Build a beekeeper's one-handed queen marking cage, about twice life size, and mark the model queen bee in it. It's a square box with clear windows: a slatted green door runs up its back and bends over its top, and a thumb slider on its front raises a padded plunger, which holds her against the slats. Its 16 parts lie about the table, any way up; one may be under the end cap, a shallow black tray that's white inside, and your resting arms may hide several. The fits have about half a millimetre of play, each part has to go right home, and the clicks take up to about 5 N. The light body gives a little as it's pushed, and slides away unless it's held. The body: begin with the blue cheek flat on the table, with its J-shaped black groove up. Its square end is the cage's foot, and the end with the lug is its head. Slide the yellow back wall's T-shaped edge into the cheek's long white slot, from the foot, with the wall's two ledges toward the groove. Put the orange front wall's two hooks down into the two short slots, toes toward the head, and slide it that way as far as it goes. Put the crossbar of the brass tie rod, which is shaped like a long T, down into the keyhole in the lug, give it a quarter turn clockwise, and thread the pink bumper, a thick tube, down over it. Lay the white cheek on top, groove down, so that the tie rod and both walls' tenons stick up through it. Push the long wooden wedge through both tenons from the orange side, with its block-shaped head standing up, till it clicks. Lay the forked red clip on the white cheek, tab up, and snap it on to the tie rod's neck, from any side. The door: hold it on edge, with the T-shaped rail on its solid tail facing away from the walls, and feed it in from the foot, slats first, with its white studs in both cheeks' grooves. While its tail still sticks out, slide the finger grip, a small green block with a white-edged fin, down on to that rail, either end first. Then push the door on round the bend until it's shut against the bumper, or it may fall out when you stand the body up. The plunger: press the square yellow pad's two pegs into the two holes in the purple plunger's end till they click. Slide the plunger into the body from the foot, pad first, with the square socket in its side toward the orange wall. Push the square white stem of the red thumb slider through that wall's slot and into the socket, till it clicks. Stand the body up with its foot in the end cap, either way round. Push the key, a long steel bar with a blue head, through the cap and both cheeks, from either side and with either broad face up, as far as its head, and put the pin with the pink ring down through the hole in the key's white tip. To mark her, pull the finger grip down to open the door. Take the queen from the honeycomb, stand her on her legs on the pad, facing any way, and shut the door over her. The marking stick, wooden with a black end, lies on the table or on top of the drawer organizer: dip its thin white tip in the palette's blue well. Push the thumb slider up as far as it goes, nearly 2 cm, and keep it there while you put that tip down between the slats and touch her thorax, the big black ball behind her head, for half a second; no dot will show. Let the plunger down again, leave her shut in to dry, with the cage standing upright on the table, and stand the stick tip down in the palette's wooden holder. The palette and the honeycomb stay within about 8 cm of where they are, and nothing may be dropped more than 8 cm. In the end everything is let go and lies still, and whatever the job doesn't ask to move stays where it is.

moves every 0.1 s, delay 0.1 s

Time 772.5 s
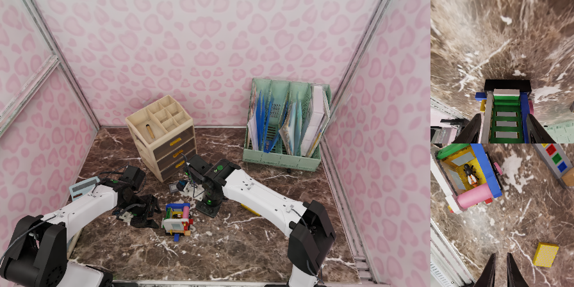C550 R492688335483598509543499590016 L447710335543590498503501600053

R531497507505518504500 L502503501
R534496507505520504500 L501502499
R536496508506521504500 L501502498
R532498507505518503500 L501502497
R535497507505519504500 L501502497
